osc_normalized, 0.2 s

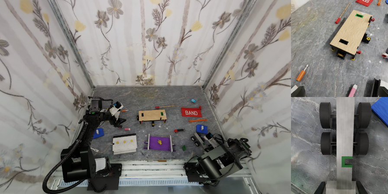R 116 -376 51, 40 27 -88, 55 -83 -1, 38. L 304 217 177, 41 -70 -58, -86 -51 0, 94. Camera -127 63 893, 64 -2 -77, -1 -100 1

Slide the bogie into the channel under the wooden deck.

[0.021, 0.010, -0.049, 0.000, 0.000, 0.000, 0.21, 0.000, 0.000, 0.000, 0.000, 0.000, 0.000, -1.00]
